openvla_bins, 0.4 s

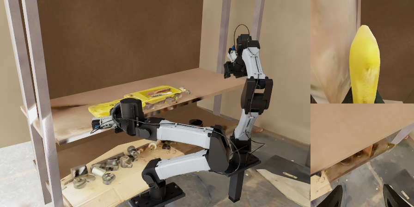R 380 -136 1365, -10 41 90, 99 -6 14, 59. L -172 38 1115, -51 -26 82, -7 -94 -34, 21. Camera 932, 0 -93 -37

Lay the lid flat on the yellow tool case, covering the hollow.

128 128 128 128 128 128 165 150 114 153 127 138 132 0
